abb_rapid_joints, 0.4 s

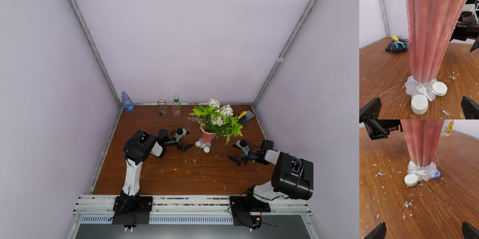R joints -23 86 32 -22 -64 -74, 271 -264 86, 46 77 -43, 85 -52 -1, 89. L joints -25 122 45 69 52 4, 351 -3 104, 22 -97 -8, -97 -23 3, 90. Camera -128 61 891, 63 0 -78, 0 -100 0
T_ROB_R: MoveAbsJ [-22.6,86.2,32.0,-22.4,-64.3,-74.0], vmax, fine, tool0;
T_ROB_R: g_MoveTo 89.4;
T_ROB_L: MoveAbsJ [-25.0,121.8,44.9,69.4,51.7,4.3], vmax, fine, tool0;
T_ROB_L: g_MoveTo 90.1;

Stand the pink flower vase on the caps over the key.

T_ROB_R: g_MoveTo 89.7;
T_ROB_L: MoveAbsJ [-25.0,122.1,44.9,69.7,53.1,4.8], vmax, fine, tool0;
T_ROB_L: g_MoveTo 90.6;
